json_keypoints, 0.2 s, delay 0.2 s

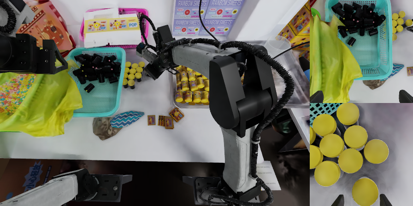R 473 41 44, 30 47 -83, 83 -56 -1, 46. L 281 278 305, 47 0 -88, 0 -100 0, 94. Camera 57 0 554, 44 2 -90, 2 -100 -2
{"right": {"points": [437.3, -15.5, 143.7, 446.1, 59.3, 44.6, 500.8, 22.7, 43.7]}, "left": {"points": [224.6, 278.5, 410.6, 280.6, 221.0, 304.7, 280.8, 335.0, 304.4]}}

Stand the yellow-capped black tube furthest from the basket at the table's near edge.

{"right": {"points": [444.4, -7.3, 138.6, 455.1, 67.1, 39.4, 509.5, 29.1, 38.9]}}
